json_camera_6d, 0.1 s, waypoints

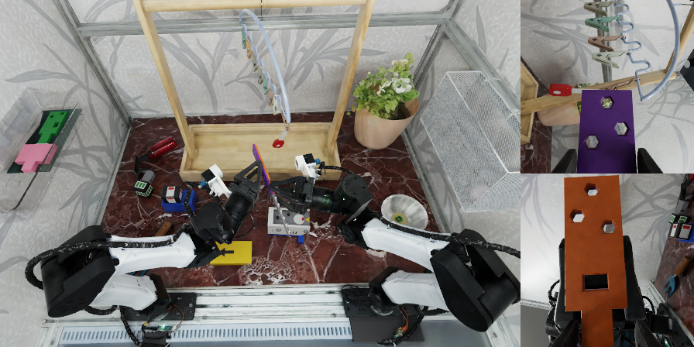R 34 43 708, -98 -18 6, -2 41 91, 42. L -7 -10 720, 44 -83 35, 4 -38 -93, 44. Camera 867, -3 -56 -83
{"right": {"position": [0.034, 0.043, 0.708], "rotation": [0.185, -0.893, 0.410, -0.021, 0.414, 0.910], "gripper": 0.042}, "left": {"position": [-0.007, -0.010, 0.720], "rotation": [-0.897, -0.421, 0.136, 0.037, -0.377, -0.926], "gripper": 0.044}}

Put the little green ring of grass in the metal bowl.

{"right": {"position": [0.033, 0.034, 0.703], "rotation": [0.195, -0.901, 0.387, -0.030, 0.389, 0.921], "gripper": 0.042}, "left": {"position": [-0.008, -0.010, 0.721], "rotation": [-0.901, -0.411, 0.140, 0.027, -0.375, -0.927], "gripper": 0.000}}
